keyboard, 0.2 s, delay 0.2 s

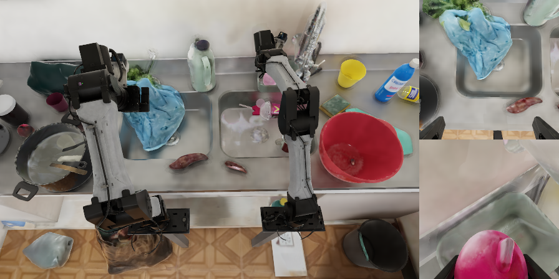R 258 773 759, 43 68 60, 82 -2 -57, 64. L -240 580 428, -2 87 50, 100 1 2, 95. Camera 1037, -1 89 47, 100 2 0

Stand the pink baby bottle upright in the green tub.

R> z30
